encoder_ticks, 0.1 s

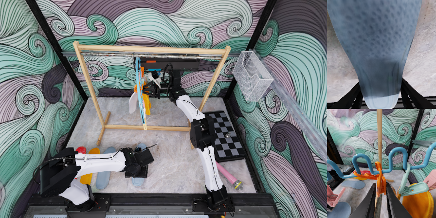R joints 20 136 127 9 -76 -2, 484 51 326, -10 100 0, 99 10 3, 18. L joints -61 92 49 -42 -5 -60, 140 75 26, 12 -3 -99, -3 -100 3, 67. Camera -129 -61 880, 65 0 -76, 0 -100 0
2271,3600,3495,2150,1186,2025,18,1352,3091,2604,1567,1990,1363,67

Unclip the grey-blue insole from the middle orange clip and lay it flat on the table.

2271,3595,3481,2146,1187,2028,15,1359,3094,2589,1564,1997,1375,64
